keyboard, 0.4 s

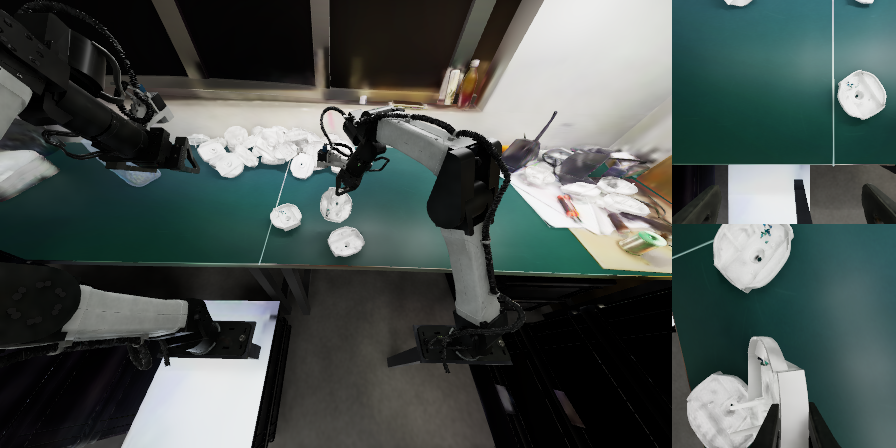R 13 421 471, -46 89 0, 27 14 95, 19. L -354 255 358, 0 89 45, 100 1 -1, 91. Camera 557, 0 78 62, 100 0 0

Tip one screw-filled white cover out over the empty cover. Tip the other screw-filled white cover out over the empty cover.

R> a2 r1 q1 x3
